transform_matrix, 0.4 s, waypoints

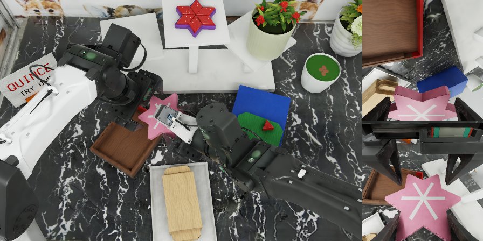R 310 30 159, 59 61 -53, 81 -49 33, 65. L 352 92 152, 14 -39 -91, 82 -48 33, 84. Camera -17 6 836, 44 1 -90, 2 -100 -1
right matrix: 0.055 0.807 0.588 0.310 0.624 -0.487 0.610 0.030 0.779 0.333 -0.531 0.159; gripper: 0.065
left matrix: 0.561 0.816 0.136 0.352 0.787 -0.476 -0.391 0.092 -0.255 0.327 -0.910 0.152; gripper: 0.084

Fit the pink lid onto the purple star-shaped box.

right matrix: 0.050 0.804 0.593 0.302 0.623 -0.490 0.611 0.017 0.781 0.339 -0.525 0.170; gripper: 0.050
left matrix: 0.561 0.817 0.136 0.343 0.788 -0.476 -0.391 0.111 -0.255 0.326 -0.910 0.189; gripper: 0.085
